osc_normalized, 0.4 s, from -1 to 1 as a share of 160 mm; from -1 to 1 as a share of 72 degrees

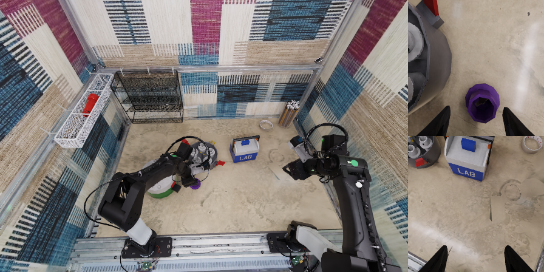R 237 -299 242, 51 25 -82, 43 -90 0, 66. L 286 106 61, 14 -39 -91, -98 -18 -7, 64. Camera -113 60 882, 63 -1 -78, -3 -100 -1

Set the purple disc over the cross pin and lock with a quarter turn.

[-0.002, 0.001, 0.002, 0.000, 0.000, 0.000, -0.44, -0.012, 0.004, -0.071, 0.013, 0.024, -0.008, -0.38]
